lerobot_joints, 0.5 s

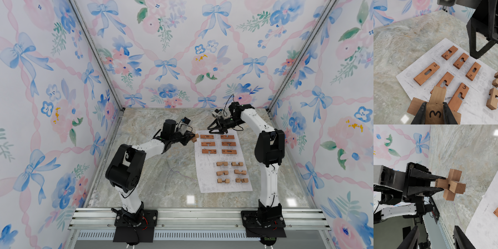R joints 11 130 116 -74 -69 -2, 410 -68 177, -16 92 -36, 13 -34 -93, 40. L joints -23 102 58 14 32 2, 407 33 135, 47 -78 -42, -77 -59 24, 18. Camera -123 67 879, 63 0 -78, 0 -100 1
{"right_j1.pos": 10.8, "right_j2.pos": 130.0, "right_j3.pos": 115.8, "right_j4.pos": -73.9, "right_j5.pos": -68.9, "right_j6.pos": -2.4, "right_grip.pos": 43, "left_j1.pos": -23.2, "left_j2.pos": 101.9, "left_j3.pos": 58.0, "left_j4.pos": 14.5, "left_j5.pos": 32.1, "left_j6.pos": 1.8, "left_grip.pos": 19}

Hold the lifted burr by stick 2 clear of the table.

{"right_j1.pos": 10.8, "right_j2.pos": 129.6, "right_j3.pos": 115.8, "right_j4.pos": -73.9, "right_j5.pos": -68.9, "right_j6.pos": -2.4, "right_grip.pos": 44, "left_j1.pos": -27.7, "left_j2.pos": 99.4, "left_j3.pos": 48.1, "left_j4.pos": 40.9, "left_j5.pos": 38.4, "left_j6.pos": 7.1, "left_grip.pos": 5}
